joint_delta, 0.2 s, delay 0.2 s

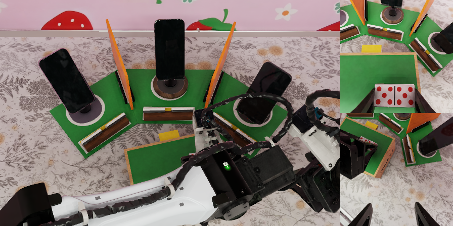R joints 12 58 58 -59 -15 -24, 233 -211 216, 43 37 -82, 64 -77 -1, 62. L joints -66 120 99 -54 -41 -72, 289 -59 135, 68 10 -73, 19 -98 5, 53. Camera 6 7 759, 53 0 -85, 0 -100 0

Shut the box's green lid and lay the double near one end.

R431500502478466439501 L499522519488500486489
